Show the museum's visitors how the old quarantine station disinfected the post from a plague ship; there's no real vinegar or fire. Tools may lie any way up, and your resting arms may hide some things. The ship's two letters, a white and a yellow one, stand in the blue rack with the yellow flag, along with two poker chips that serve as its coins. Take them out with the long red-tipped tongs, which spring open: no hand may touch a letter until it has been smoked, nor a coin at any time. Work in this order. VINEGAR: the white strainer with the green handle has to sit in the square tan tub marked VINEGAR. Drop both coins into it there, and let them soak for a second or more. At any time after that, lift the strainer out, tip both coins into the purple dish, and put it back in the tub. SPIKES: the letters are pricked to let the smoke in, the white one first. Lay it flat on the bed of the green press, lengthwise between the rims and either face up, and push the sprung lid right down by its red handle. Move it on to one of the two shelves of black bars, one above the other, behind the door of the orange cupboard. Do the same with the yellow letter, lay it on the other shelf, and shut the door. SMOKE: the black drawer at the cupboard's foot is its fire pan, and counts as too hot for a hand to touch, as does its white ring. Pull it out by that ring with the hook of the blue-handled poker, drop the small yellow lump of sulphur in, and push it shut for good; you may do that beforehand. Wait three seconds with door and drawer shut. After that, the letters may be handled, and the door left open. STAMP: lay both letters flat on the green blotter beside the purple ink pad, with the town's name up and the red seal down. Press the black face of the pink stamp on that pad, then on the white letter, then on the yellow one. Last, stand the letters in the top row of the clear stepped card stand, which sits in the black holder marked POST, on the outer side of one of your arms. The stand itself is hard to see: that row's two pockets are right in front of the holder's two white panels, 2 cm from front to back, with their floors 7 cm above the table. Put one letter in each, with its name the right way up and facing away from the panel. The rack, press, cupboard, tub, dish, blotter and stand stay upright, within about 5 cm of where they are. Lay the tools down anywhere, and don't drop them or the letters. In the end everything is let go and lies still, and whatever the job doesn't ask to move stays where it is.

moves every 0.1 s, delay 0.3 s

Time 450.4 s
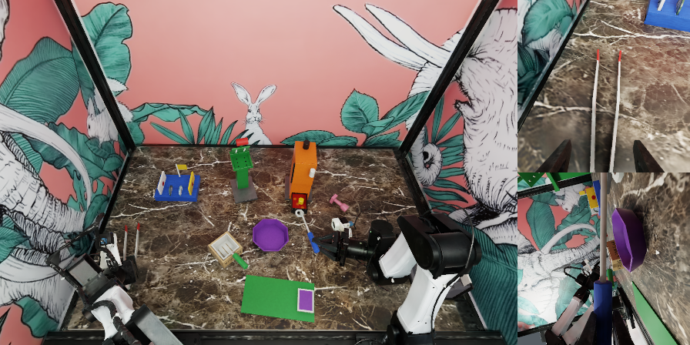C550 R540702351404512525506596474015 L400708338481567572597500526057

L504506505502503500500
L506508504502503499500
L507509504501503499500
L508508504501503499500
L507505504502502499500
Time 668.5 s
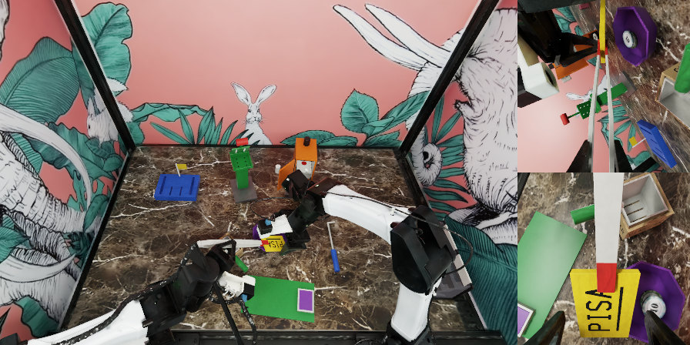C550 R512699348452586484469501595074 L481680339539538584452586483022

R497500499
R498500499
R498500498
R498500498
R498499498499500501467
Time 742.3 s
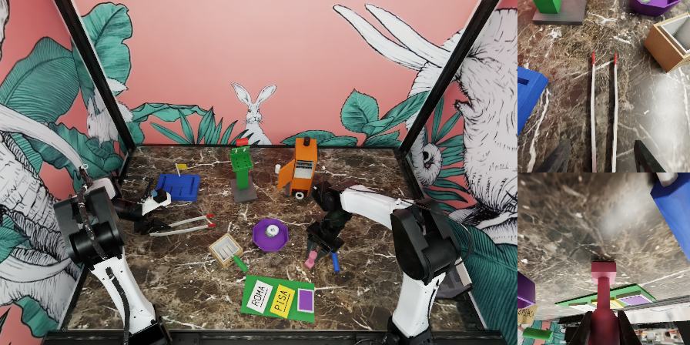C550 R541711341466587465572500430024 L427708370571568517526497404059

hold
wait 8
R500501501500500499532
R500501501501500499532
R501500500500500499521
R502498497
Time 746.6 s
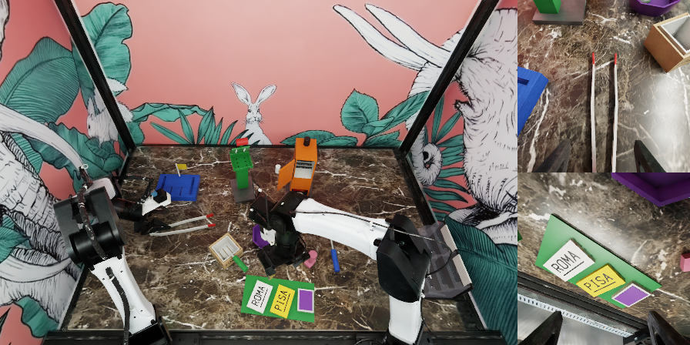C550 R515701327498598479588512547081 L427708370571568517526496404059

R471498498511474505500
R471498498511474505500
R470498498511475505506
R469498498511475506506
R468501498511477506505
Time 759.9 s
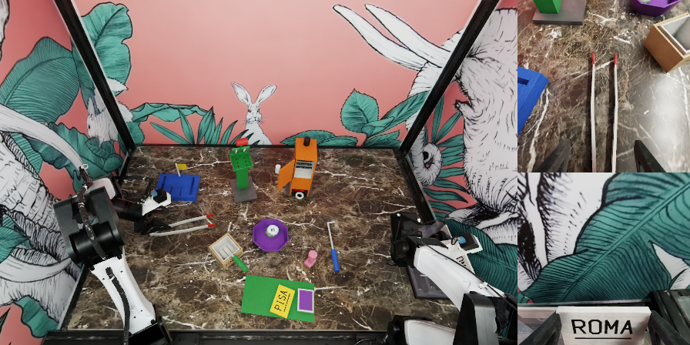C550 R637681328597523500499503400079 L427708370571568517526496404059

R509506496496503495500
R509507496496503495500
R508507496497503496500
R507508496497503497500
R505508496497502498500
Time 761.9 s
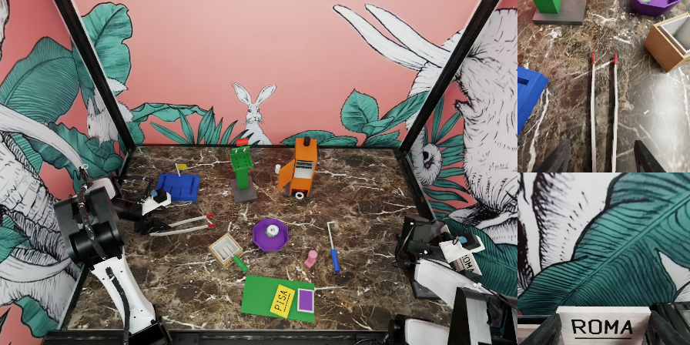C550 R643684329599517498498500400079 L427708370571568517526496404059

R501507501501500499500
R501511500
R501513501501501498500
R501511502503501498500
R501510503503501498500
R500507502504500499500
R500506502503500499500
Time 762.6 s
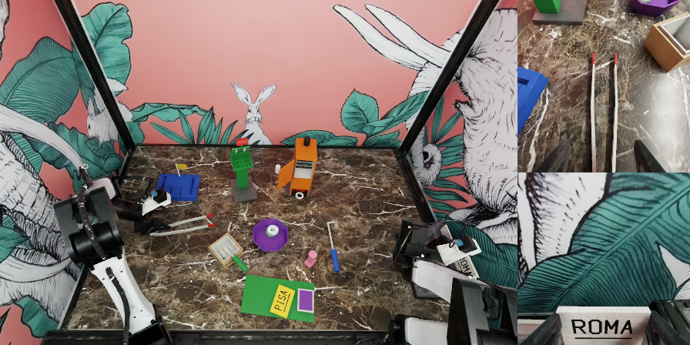C550 R643688328599516497498498400079 L427708370571568517526496404059

R500506502
R500508502501499500500
R500509502
R500506502501499501500
R500503503
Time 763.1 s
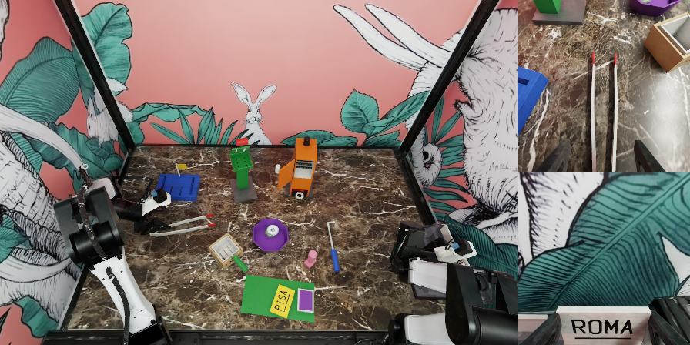C550 R643692328599515497497499400079 L427708370571568517526496404059

R500501503
R500501503
R500501503
R500501503
R500501503
R500501503
R500501503
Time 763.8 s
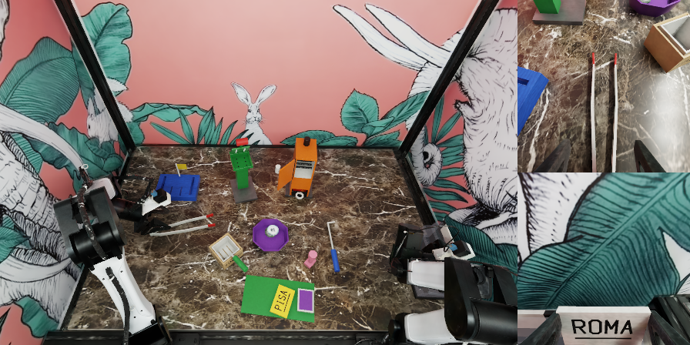C550 R643693328599515497497498400079 L427708370571568517526496404059

R500501503
R500500503
R500500503
R500500503
R500500502
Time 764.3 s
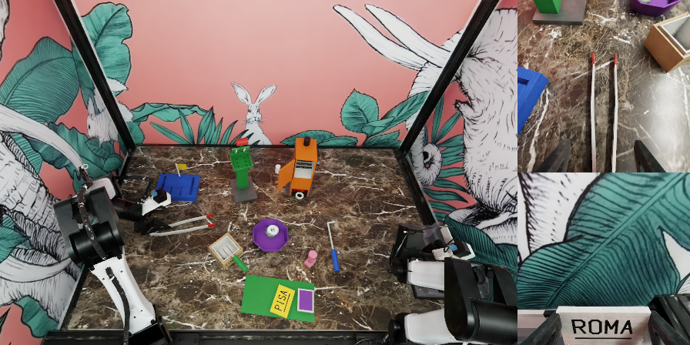C550 R643693328599515497497499400079 L427708370571568517526496404059

hold
hold
hold
R500500501500500500516
R500500501500500500516
R500500500500500500510
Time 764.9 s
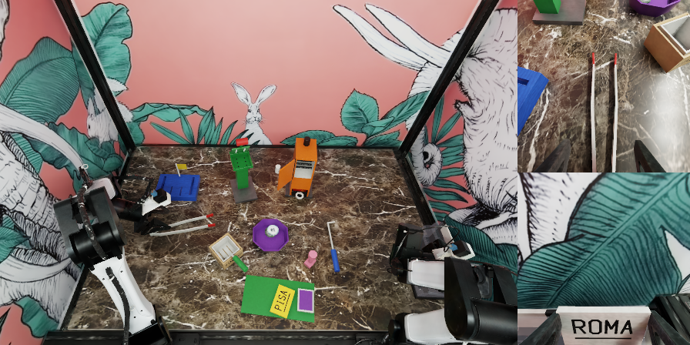C550 R643693328599516497498499400079 L427708370571568517526496404059

hold
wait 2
R496490499501501499500
R492480498502501499500
R487473498501501499500
R484472497498501499500
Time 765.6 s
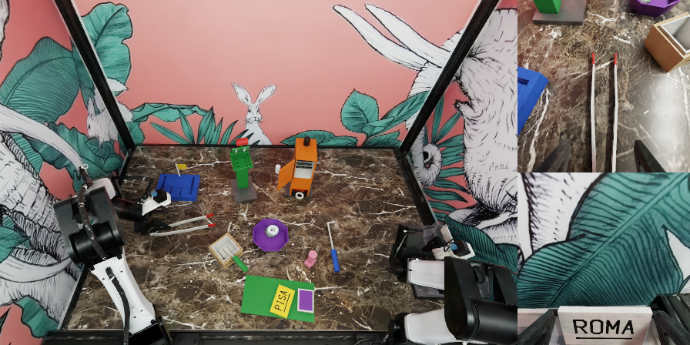C550 R643693328599516498498499400093 L427708370571568517526496404059

R488484491494502498500
R494494485492503498500
R498500483493503497500
R499498489495502497500
R500496493497502496500
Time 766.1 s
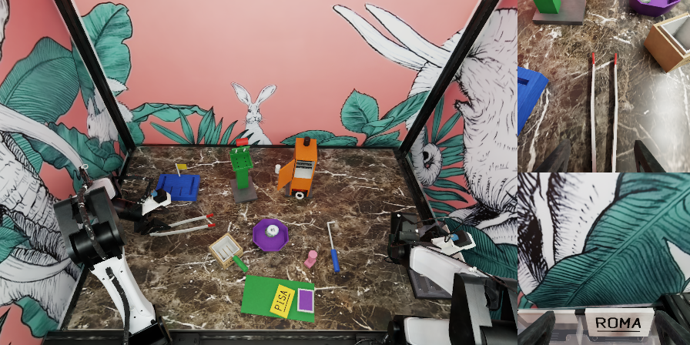C550 R638685332598519500499504400093 L427708370571568517526496404059

R500495494498501496500
R500495496498501496500
R500497497499500497500
R500498498
R500500498
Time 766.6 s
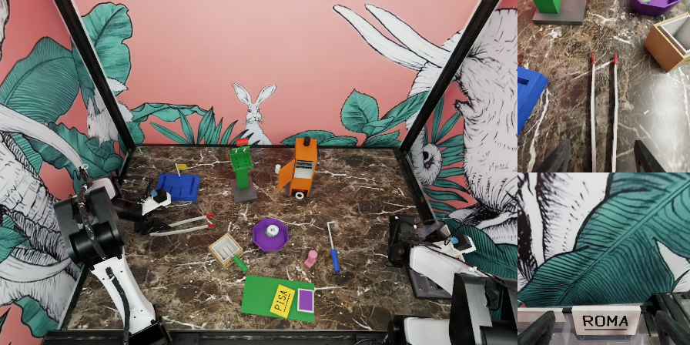C550 R638685329598518498497501400093 L427708370571568517526496404059

hold
hold
hold
hold
hold
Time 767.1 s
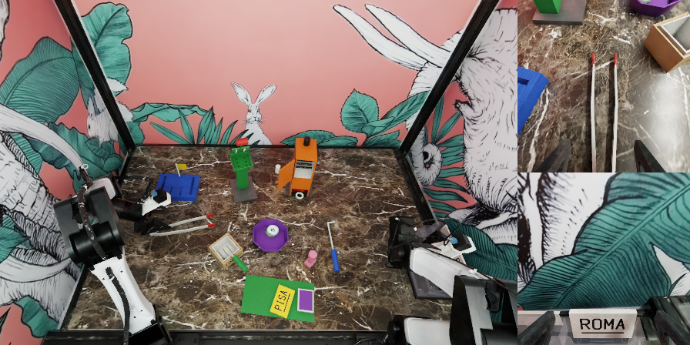C550 R638685328599515497497499400093 L427708370571568517526496404059

R491495502496499503500
R483490504491497506500
R476491512487493509500
R474499512483490512500
R473508511480489514500
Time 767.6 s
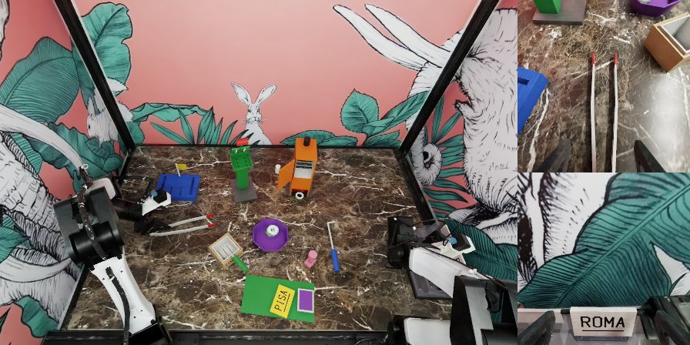C550 R637684329599516499499498400093 L427708370571568517526496404059

R472511514480488515500
R471511518480487516500
R470512518480486516500
R469512518479486515500
R468512518478485515500
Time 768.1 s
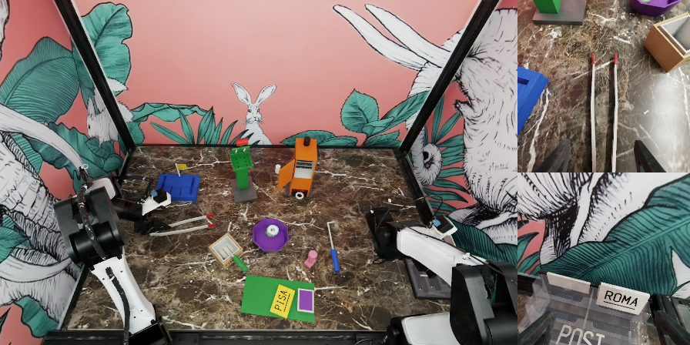C550 R626682337596526512517483403093 L427708370571568517526496404059

R467513517478484514500
R466513515478484514500
R464513513478483513500
R462513512478483513500
R461513509478483512500
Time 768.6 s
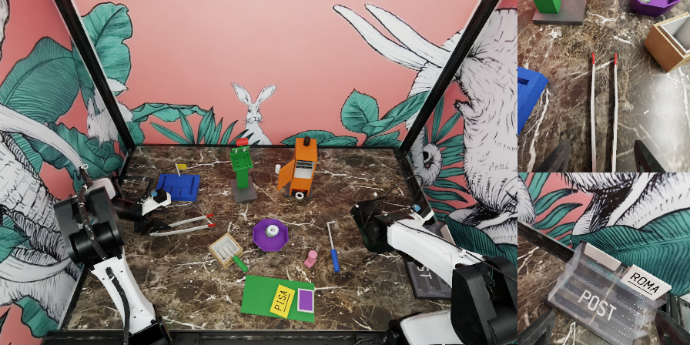C550 R614684346587542524540468414093 L427708370571568517526496404059

R460514508478483511500
R459514506478482511500
R458513504479482511500
R457513502479481510500
R457512501479481510500
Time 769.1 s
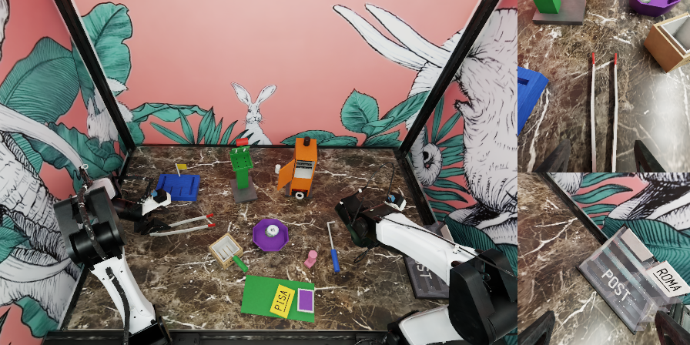C550 R600687351575557533562456435093 L427708370571568517526496404059

R457513498479481509500
R457512497479481509500
R456512494480481509500
R456512493480481509500
R456511490480480509500
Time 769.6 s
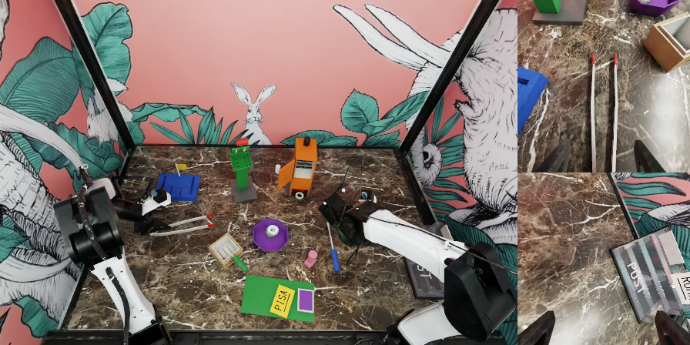C550 R584690354561570538579451463093 L427708370571568517526496404059

R456511489480480508500
R455510486480479508500
R455511484480479507500
R455510482480479507500
R456510481480479507500
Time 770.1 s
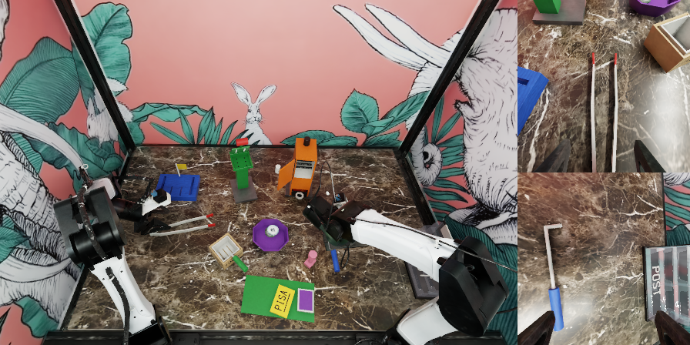C550 R568693352546580538588453494093 L427708370571568517526496404059

R457509480481479507500
R458509478481479507500
R459509476481479506500
R459509475481478506500
R460508473481478506500
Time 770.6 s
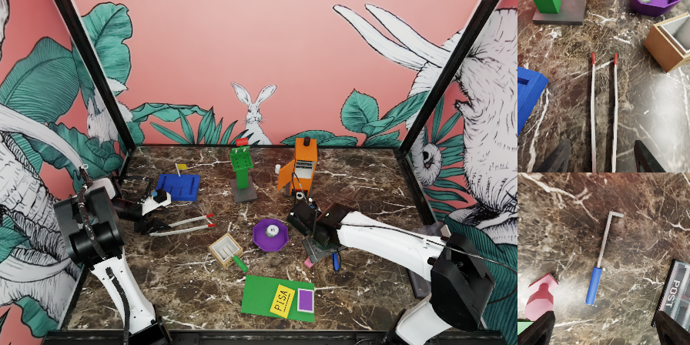C550 R551697346530589533586460531093 L427708370571568517526496404059

R461507472482478506500
R462507471482478506500
R463507469482477506500
R463507468482477506500
R463506467483477506500
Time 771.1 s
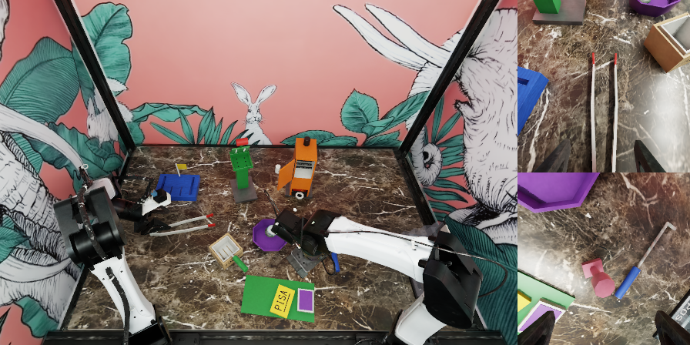C550 R539699339519595527576469557093 L427708370571568517526496404059

R462506467483477506500
R463506467483476506500
R463506467483477506500
R463505468483478506500
R471503475486484506500
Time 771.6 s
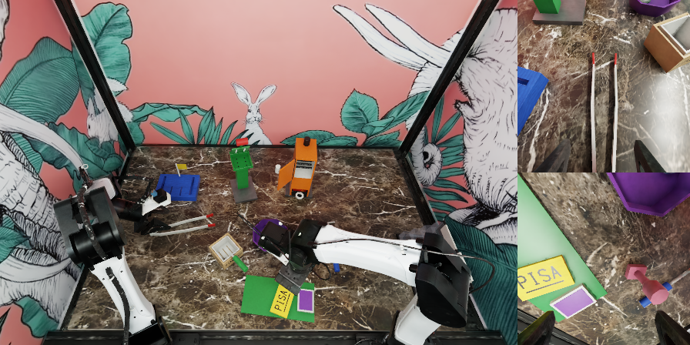C550 R527702329510598517555481581093 L427708370571568517526496404059

R473504480488487506500
R476505482490489506500
R474506483491490506500
R476505485491492506500
R483505489492495504500
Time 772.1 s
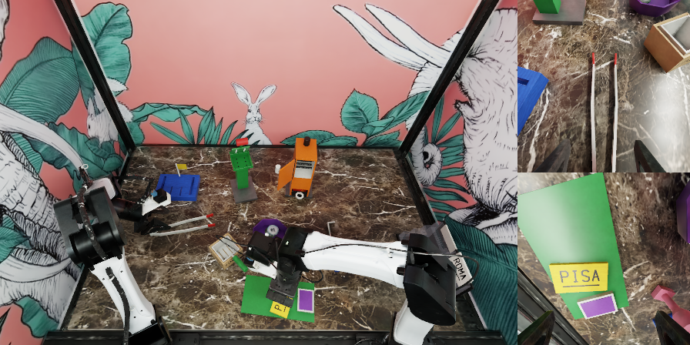C550 R518704321504600507535492593093 L427708370571568517526496404059

R488506491493497503500
R492507491493499502500
R494509491493499502500
R497511490493500501500
R500514489493500500500
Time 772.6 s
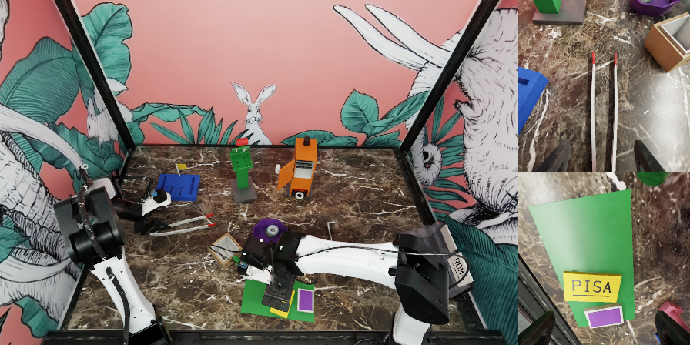C550 R513706318501600505528495596093 L427708370571568517526496404059

R501513488493500499500
R500510489493500500500
R498507490493500500500
R499507490493500500500
R499506490493500500500
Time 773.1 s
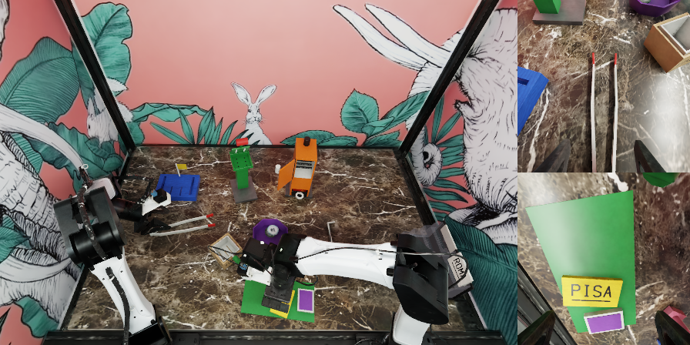C550 R513708318500600506527495596093 L427708370571568517526496404059

R499506490493500500500
R499505491494500499500
R500504493495500499500
R500501495497500499500
R500499497
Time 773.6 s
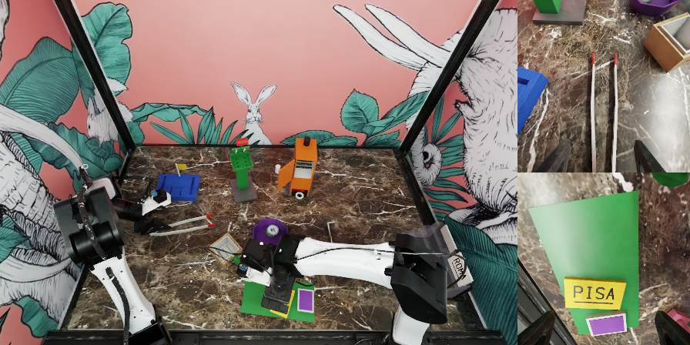C550 R513709317500600503527497596093 L427708370571568517526496404059

R501498499
R500498500
R500498501
R499498501
R498498501
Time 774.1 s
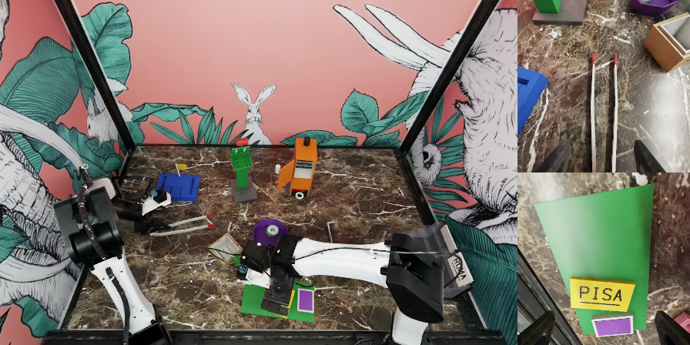C550 R513711316501600500527500596093 L427708370571568517526496404059

R498498502
R498498502
R498498502
R498498502
R499499501
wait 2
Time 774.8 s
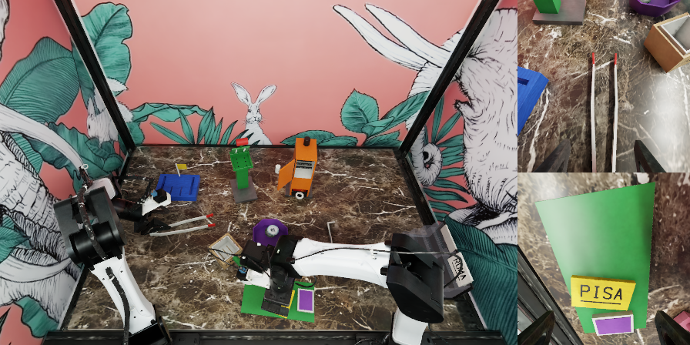C550 R513710316501600499527500596093 L427708370571568517526496404059

hold
R498507501500501501500
R497515501500501502500
R497515501
R500520500
R503521499
R504522498
R504517498
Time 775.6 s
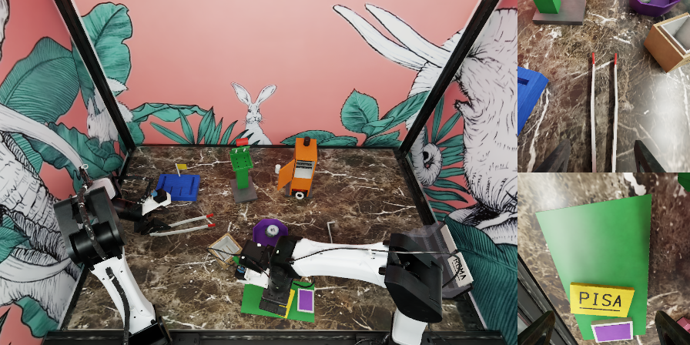C550 R511711316498600501527500596093 L427708370571568517526496404059

R503516498
R504515498
R505517497
R506518497
R506518497
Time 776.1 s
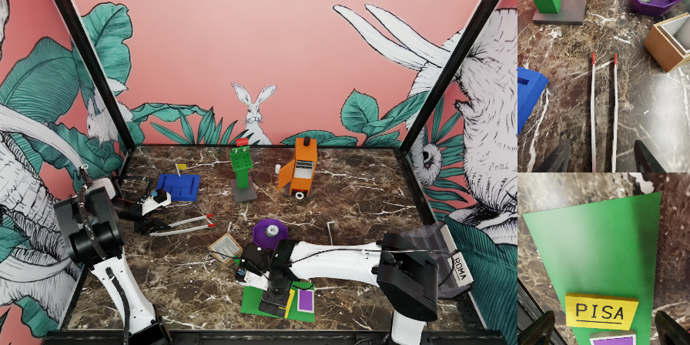C550 R511716316498600501527500596093 L427708370571568517526496404059

R506514497
R505511497
R504509498
R505508498
R505508497
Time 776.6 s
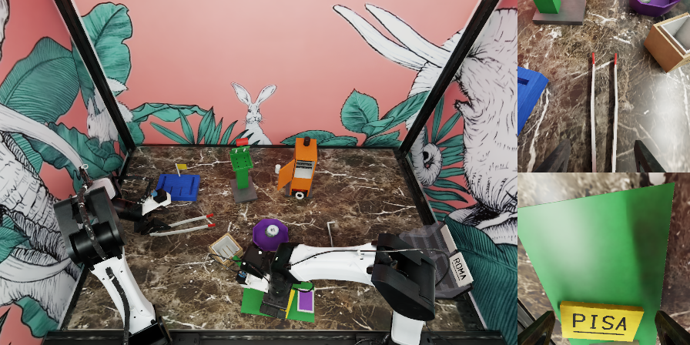C550 R512719316498600501527500596093 L427708370571568517526496404059

R506509497
R505507498
R503505498
hold
hold
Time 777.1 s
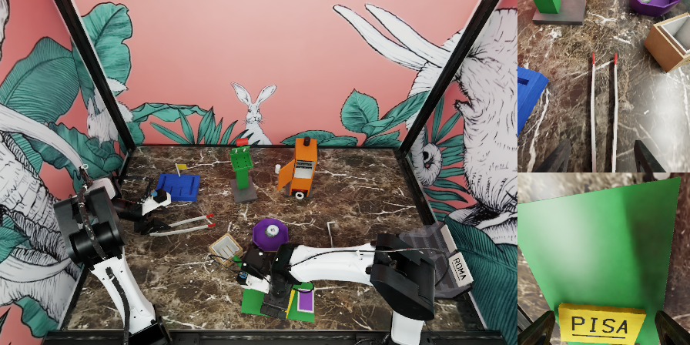C550 R513721316499600500527500596093 L427708370571568517526496404059

hold
hold
R501500500500500499479
R501499500500500499479
R500499500500500499489
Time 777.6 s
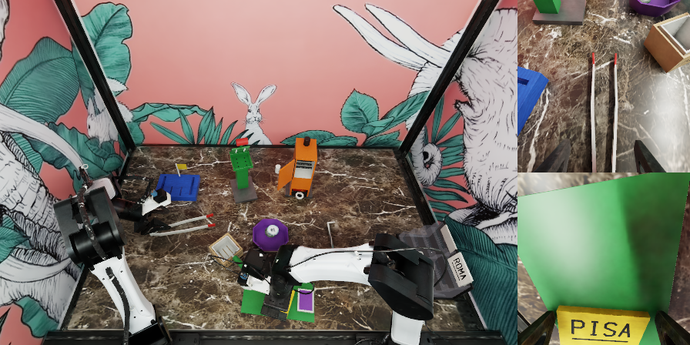C550 R513721315499600500528500596093 L427708370571568517526496404059

R500499500500500499493
R500499500500500499493
R500499500500500499493
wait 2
R500491500
R500483500
R499484500
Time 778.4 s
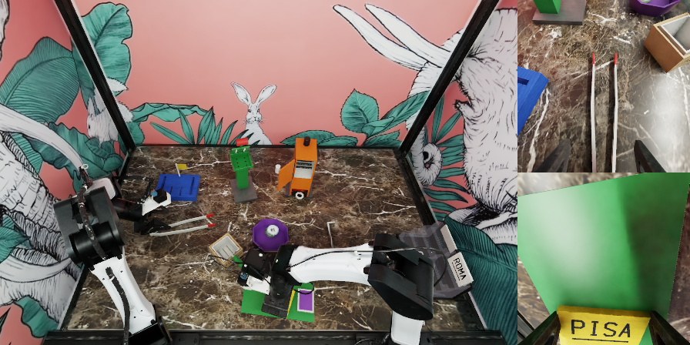C550 R513721315499600500528500596080 L427708370571568517526496404059

R497486501
R496489501501500503490
R495490502501500504490
R494490502502500504490
R493490503502499504490
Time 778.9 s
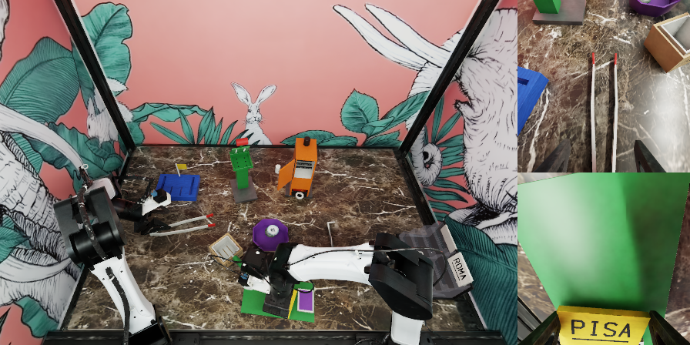C550 R515720315503600498528501596080 L427708370571568517526496404059

R494490503502499504490
R494491502502499504490
R496494501501500503490
R498498501
hold
R499502500
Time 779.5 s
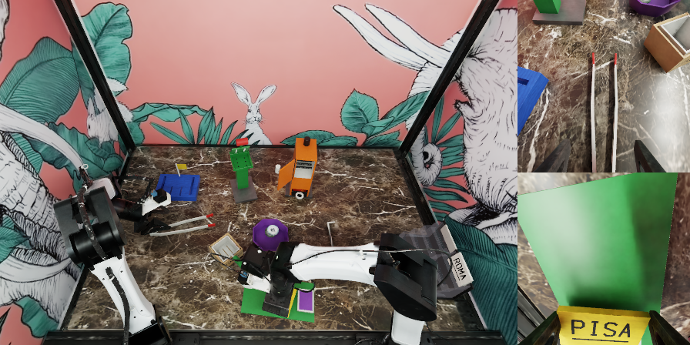C550 R514717315500600499528501596080 L427708370571568517526496404059

R499501500
R499501500
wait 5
R503487502501501499490
R504472504503502498490
R516470506507507496490
R529474508511512495490
R542483509514517493490
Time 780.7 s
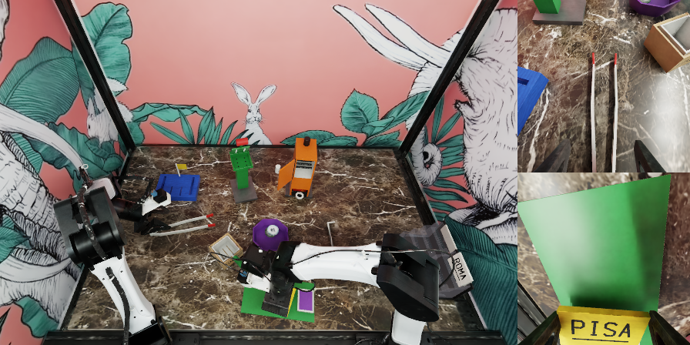C550 R513716315500600500528500596080 L427708370571568517526496404059

R549492511515520491490
R551496513516522490490
R549495515518522491490
R548494516519523492490
R549492518519523493490
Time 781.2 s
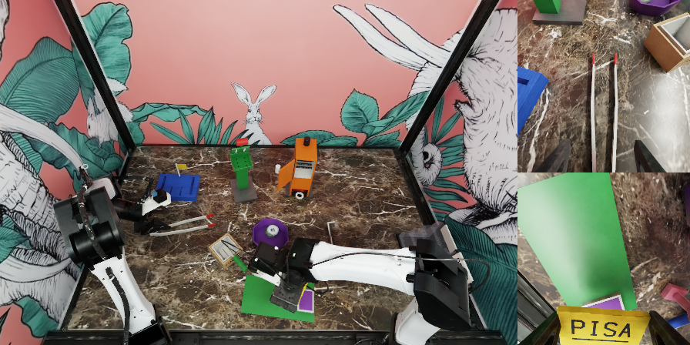C550 R523706319503599515544486589080 L427708370571568517526496404059

R549492518520524493490
R549492518520524492490
R550492518520524492490
R550491518520523491490
R551491517520523491490
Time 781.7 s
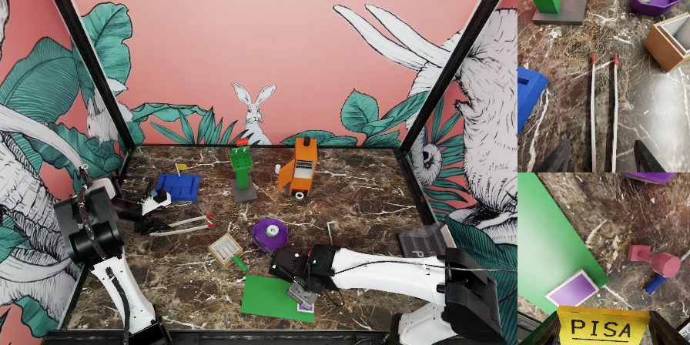C550 R537703323513594533564467570080 L427708370571568517526496404059

R551490517521523491490
R551490517521523491490
R551488516521523491490
R551487516521522491490
R551487515521522491490
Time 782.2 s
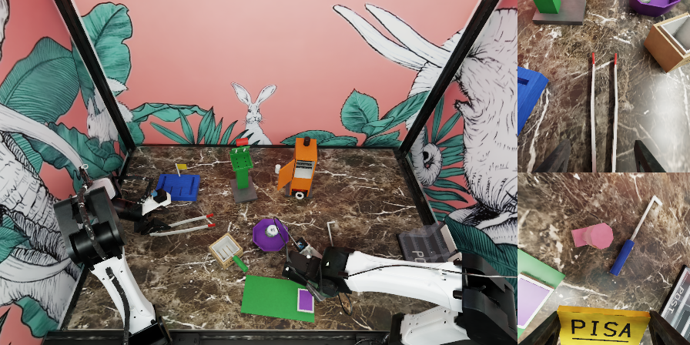C550 R550700328526586545576454545080 L427708370571568517526496404059

R551487515521521490490
R550486514521521490490
R550486514521521490490
R550485513521520490490
R549484513521520489490
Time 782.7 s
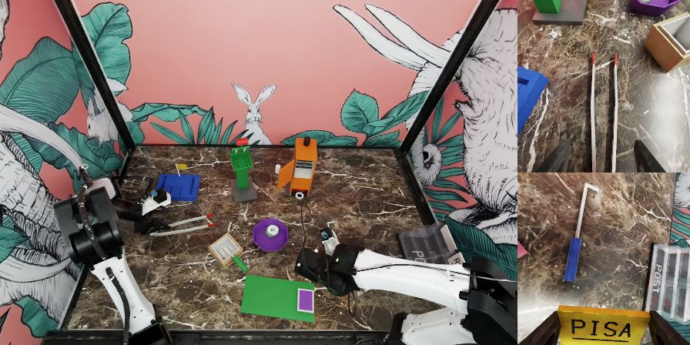C550 R565696333542574552582444512080 L427708370571568517526496404059

R548484512521519489490
R546485512521519489490
R545487512520519489490
R544487513520519489490
R542488514520518488490
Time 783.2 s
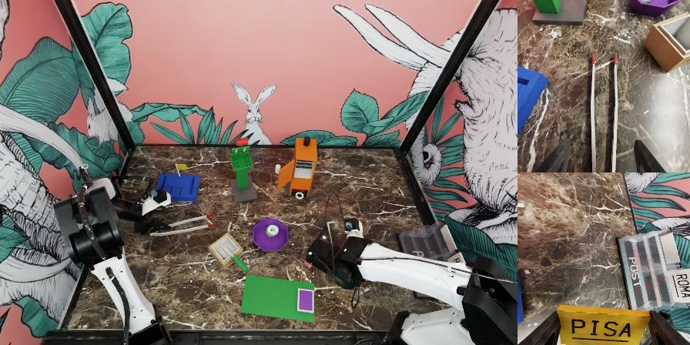C550 R580693338560561552578442477080 L427708370571568517526496404059

R542488513519518488490
R541487512519518488490
R541484513520518488490
R540483514520518489490
R539482514521518489490
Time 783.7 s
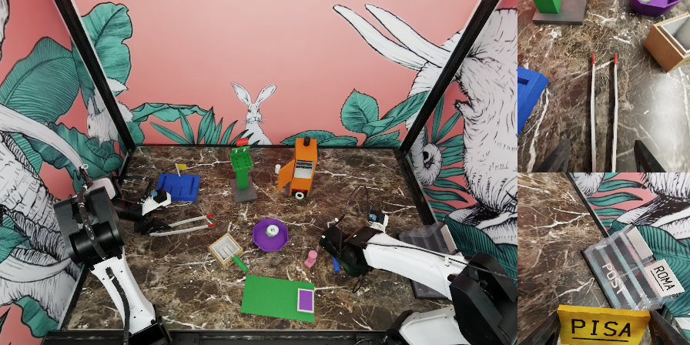C550 R595690343576547544565447445080 L427708370571568517526496404059

R539481515521518489490
R538480516521518489490
R538480516520518489490
R537480514520518488490
R537481513519518488490
